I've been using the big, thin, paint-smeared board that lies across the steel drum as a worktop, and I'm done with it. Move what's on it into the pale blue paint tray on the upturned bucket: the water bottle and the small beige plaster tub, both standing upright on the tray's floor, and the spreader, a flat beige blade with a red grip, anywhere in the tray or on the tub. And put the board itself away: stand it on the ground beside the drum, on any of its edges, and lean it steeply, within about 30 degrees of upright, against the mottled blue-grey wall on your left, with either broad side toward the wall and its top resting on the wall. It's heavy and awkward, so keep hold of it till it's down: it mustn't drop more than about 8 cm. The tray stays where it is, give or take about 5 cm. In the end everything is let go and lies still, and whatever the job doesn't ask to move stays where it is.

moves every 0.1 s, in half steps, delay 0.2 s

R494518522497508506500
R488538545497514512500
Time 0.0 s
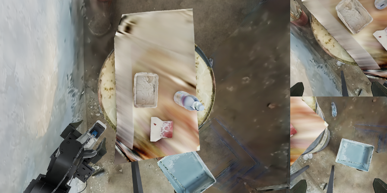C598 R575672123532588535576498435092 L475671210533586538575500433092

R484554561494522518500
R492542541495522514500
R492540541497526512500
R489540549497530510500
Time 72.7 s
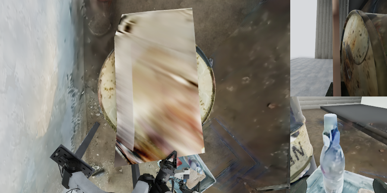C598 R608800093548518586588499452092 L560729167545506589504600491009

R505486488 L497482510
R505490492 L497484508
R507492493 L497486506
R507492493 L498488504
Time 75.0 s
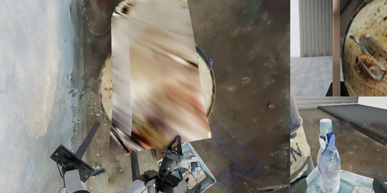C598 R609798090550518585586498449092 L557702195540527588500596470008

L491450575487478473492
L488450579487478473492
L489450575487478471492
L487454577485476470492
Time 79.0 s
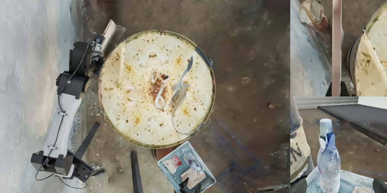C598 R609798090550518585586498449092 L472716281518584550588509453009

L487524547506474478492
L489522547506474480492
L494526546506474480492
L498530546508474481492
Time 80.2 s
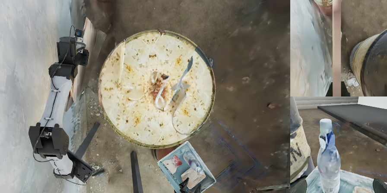C598 R609798090550518585586498449092 L452747288508589545597504475009

L504540545505472484492
L509524549509474485492
L509524553511474485492
L508524559513472485492
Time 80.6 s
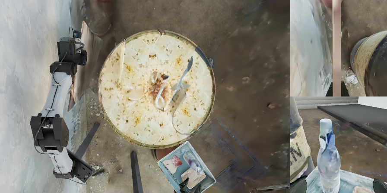C598 R609798090550518585586498449092 L447760287505592539598503481009

L514504566517474486492
L512510567517474486492
L512516565515474485492
L514524564515476485492
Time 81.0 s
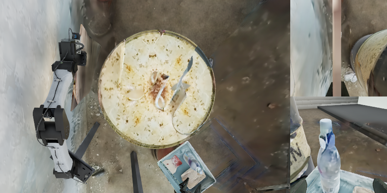C598 R609798090550518585586498449092 L444771286503594535599502486009

L517532558515476485492
L521528552513478487492
L525518553515482487492
L529504555517482488492
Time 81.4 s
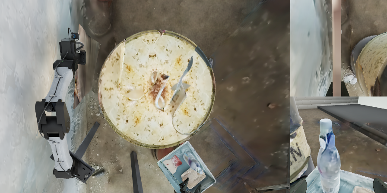C598 R609798090550518585586498449092 L442781288502594534600501490009

L529486559519484488492
L528480561521484488492
L528478561521484488492
L528482561521484488492
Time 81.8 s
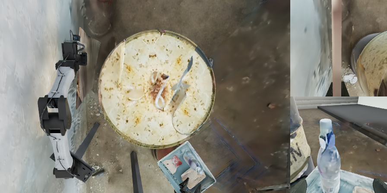C598 R609798090550518585586498449092 L442788286502595532600501491009

L529484557519484488492
L529488555517484488492
L529488553517484488492
L529486555517484488492
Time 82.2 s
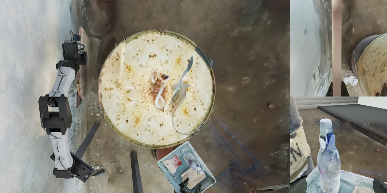C598 R609798090550518585586498449092 L442790287502594534600501491008

L529478555519484488492
L529470559519484488492
L529466559519484488492
L528464561521484488492
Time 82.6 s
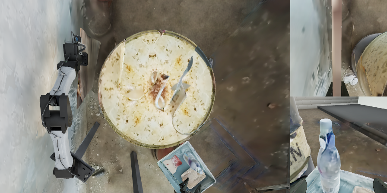C598 R609798090550518585586498449092 L442792287501595533600501491008

L529466559519484488492
L529466557519484488492
L527466553519486488492
L522468542515488489492
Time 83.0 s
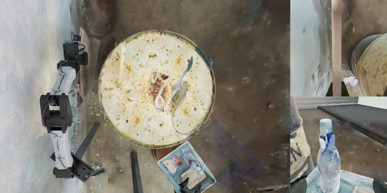C598 R609798090550518585586498449092 L442792288501594534600501493008

L521476528509490491492
L517488512505494492492
L514500497499496494492
L507506491
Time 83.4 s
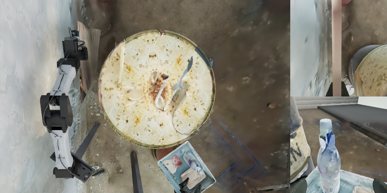C598 R609798090550518585586498449092 L443788295502591542600499498008

L503506490
L499504494
hold
hold
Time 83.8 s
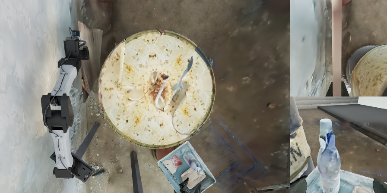C598 R609798090550518585586498449092 L444788294503591541600497500008

hold
L499502494
L499502488
L500504482
L498502476
L499498472
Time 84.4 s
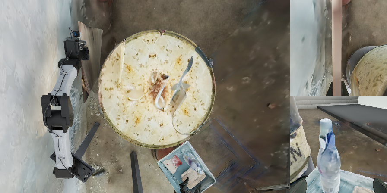C598 R609798090550518585586498449092 L444789294503591542600497500008

L498490476
L500482482
L501470492
L500460502508502501492
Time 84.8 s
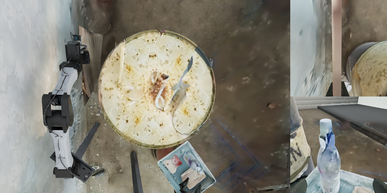C598 R609798090550518585586498449092 L444794289503592538600497500008

L500454504510502501492
L502450504510502501492
L502448504508502501492
L502446502508500501492
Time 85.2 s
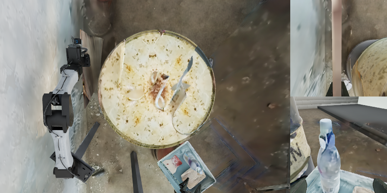C598 R609798090550518585586498449092 L444797285503593538600497500008

L502448502508502501492
L502446504510502501492
L502448504508500501492
L502452502508502501492
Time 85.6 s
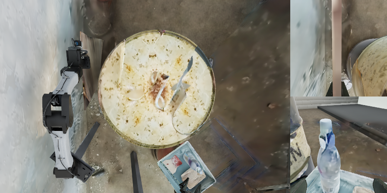C598 R609798090550518585586498449092 L444798283503593538600497500008

L502454502508502501492
L502458500508502501492
L502464500506502501492
L502464502506500501492
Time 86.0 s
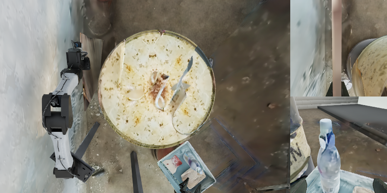C598 R609798090550518585586498449092 L444798281503592538600497500008

L502470500506500501492
L502476498
L502478500
L502482498
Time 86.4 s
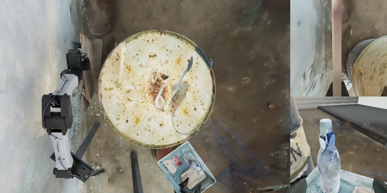C598 R609798090550518585586498449092 L444797281503592539600497500008

L502488496
L502488496
L502494496
L501500494
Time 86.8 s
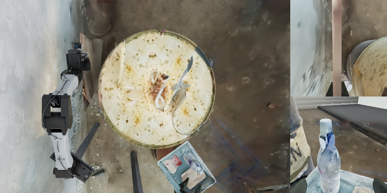C598 R609798090550518585586498449092 L444797281503591540600497500008

L501500494
L501506494
L501512492
L501514490
